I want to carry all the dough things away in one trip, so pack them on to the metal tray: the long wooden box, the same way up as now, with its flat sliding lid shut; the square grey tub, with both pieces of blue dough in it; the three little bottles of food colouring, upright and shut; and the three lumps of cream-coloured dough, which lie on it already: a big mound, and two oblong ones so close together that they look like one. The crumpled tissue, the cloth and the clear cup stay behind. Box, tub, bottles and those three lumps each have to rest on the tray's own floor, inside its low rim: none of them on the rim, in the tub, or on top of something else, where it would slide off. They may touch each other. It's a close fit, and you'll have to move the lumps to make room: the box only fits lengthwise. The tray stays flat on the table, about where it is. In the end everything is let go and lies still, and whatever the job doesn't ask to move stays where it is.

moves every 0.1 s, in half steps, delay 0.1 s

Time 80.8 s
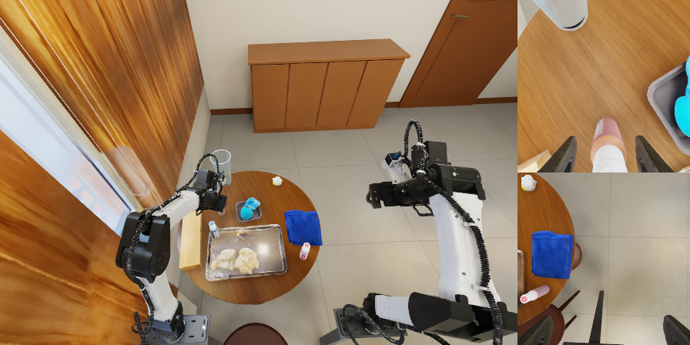C549 R591643346497589546600501506094 L453702383515588546595500468051

L498512491
L499506498498500499495
L498502499500500500495
L500502500500500500490
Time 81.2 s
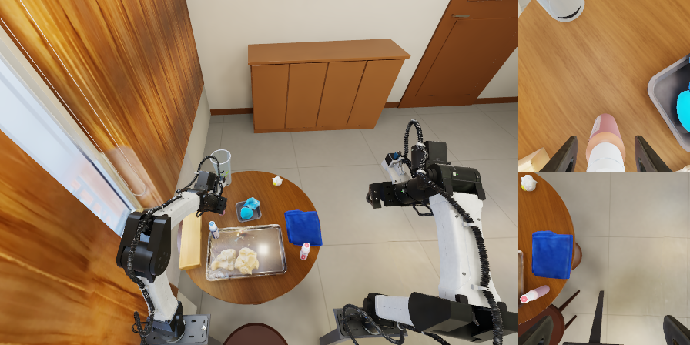C549 R591643346497589546600501506094 L453704382515588544595500468047

L500500500500500500490
L500500500500500500490
L500500500500500500490
L500500500500500500490
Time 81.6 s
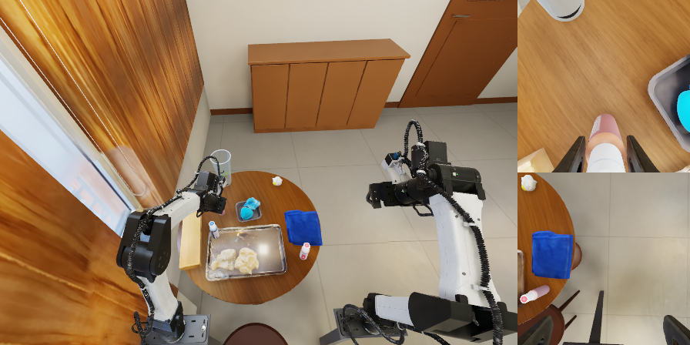C549 R591643346497589546600501506094 L453704382515588544595500468032

L500500500500500500490
L500500500500500500490
L500500500500500500490
L500500500500500500490
